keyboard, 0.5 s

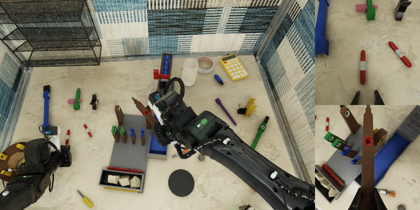R 4 641 272, -37 85 37, 83 12 55, 18. L -361 794 260, -2 73 68, 100 0 3, 21. Camera 827, -1 87 49, 100 1 0

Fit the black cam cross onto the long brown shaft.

R> x18 L> d28 r7 w55 k1 e4 z13
